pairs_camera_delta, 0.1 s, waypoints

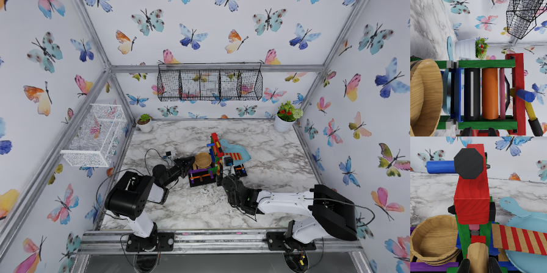R 81 134 801, -22 -58 79, 98 -15 15, 16. L -62 113 849, 75 -51 42, 0 -63 -78, 15. Camera 881, 0 -63 -78

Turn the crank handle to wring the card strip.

R: position x=+31 y=+12 z=+24 rotation rx=-0.5 ry=+1.4 rz=-0.5 grip=-16 | L: position x=+0 y=+0 z=-1 rotation rx=+0.0 ry=+0.0 rz=-0.2 grip=+1
